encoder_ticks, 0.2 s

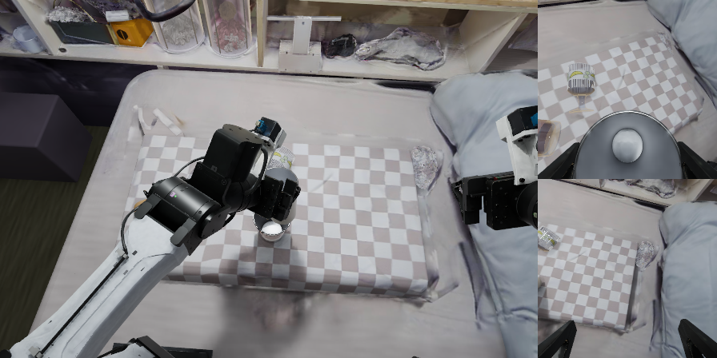R joints -14 74 100 -77 -10 -22, 294 -288 355, 63 3 -77, 17 -98 11, 94. L joints -30 80 76 -43 10 -11, 323 32 252, 50 -47 -73, -46 -85 24, 83. Camera 52 27 816, 44 3 -90, 6 -100 0
1894,2894,3187,1168,1935,1794,94,1710,2962,2907,1563,2158,1928,83

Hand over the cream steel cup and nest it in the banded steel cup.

1889,2941,3202,1082,1948,1900,95,1681,2911,2839,1635,2068,2071,63
